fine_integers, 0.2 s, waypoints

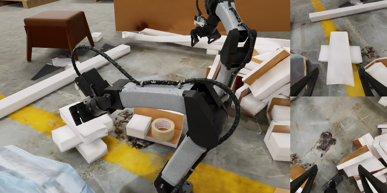R 183 -441 314, 38 -32 -87, -63 -78 2, 93. L 365 197 214, 73 -24 -64, -32 -95 -1, 93. Camera -143 626 684, 44 -72 -54, -85 -52 0
18329,-44051,31396,27056,-9542,7099,9277,36514,19654,21444,26938,-4453,12655,9252

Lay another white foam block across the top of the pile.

18310,-44041,31376,27063,-9545,7078,9320,34827,19828,24023,26974,-4534,12382,9320
